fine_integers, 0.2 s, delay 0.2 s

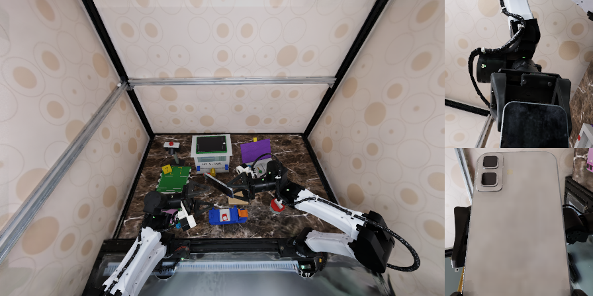R 164 22 281, -11 99 -12, -12 -13 -98, 71. L 125 109 295, 5 -99 10, -24 -11 -97, 94. Camera -130 60 887, 64 -1 -76, -1 -100 0
16355,2150,28132,-16922,158,1865,7075,12491,10915,29450,2914,-19939,22143,9415

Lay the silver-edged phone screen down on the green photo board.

19015,7999,29090,-18253,-2956,-802,5994,9295,8407,34413,2209,-17913,21187,9460
